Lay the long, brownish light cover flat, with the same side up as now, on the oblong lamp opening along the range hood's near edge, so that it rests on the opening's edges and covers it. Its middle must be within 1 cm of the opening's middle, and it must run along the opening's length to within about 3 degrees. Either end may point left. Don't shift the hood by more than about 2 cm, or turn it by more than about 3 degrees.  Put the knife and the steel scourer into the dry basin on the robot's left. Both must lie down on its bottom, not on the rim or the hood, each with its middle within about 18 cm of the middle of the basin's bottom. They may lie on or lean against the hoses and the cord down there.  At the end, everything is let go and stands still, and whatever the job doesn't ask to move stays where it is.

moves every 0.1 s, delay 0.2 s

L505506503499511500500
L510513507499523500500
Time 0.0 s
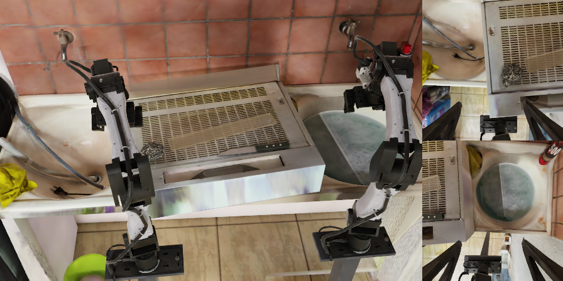C544 R611712502500588547600496509092 L433713490497590543599498510092

L516519511498533500500
L519521514499539500500
L520521515501542500500
L521522514502543500500
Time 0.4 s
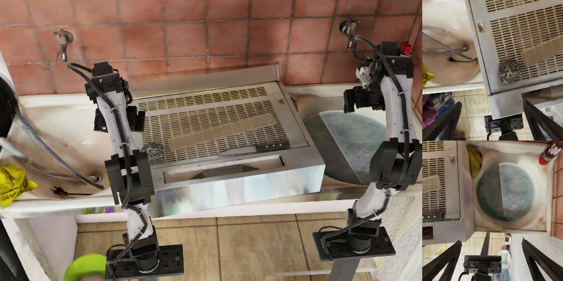C544 R611712502500588547600496509092 L437718491505592539600498491092

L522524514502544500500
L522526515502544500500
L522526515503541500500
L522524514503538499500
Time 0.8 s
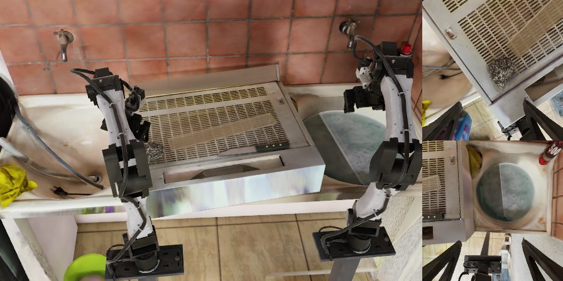C544 R611712502500588547600496509092 L442727495520593531589496454092

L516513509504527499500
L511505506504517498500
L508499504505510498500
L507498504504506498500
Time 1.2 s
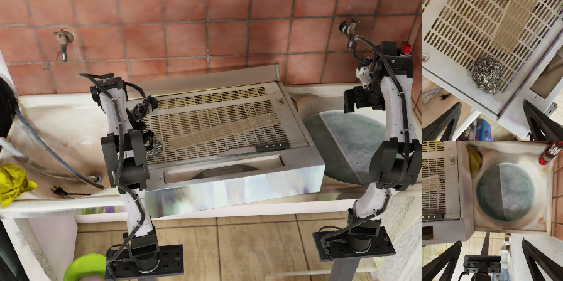C544 R611712502500588547600496509092 L448735497528593522569496428092

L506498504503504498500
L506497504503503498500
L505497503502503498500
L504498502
